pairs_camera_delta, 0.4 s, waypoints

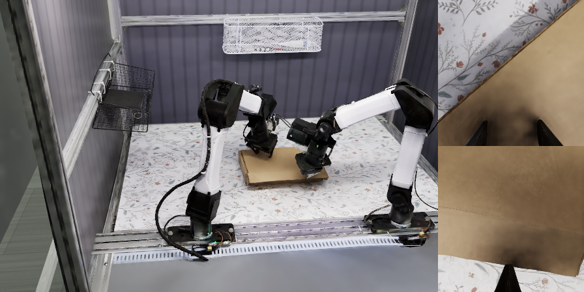R 297 96 1468, -7 62 78, 95 -19 23, 0. L 164 27 1595, 20 65 73, 84 28 -47, 49. Camera 889, 0 -87 -50

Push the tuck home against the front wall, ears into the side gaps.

R: position x=-10 y=-16 z=+1 rotation rx=+3.7 ry=-0.8 rz=+2.5 | L: position x=+2 y=+10 z=+3 rotation rx=-0.5 ry=+0.0 rz=+0.0 grip=+1
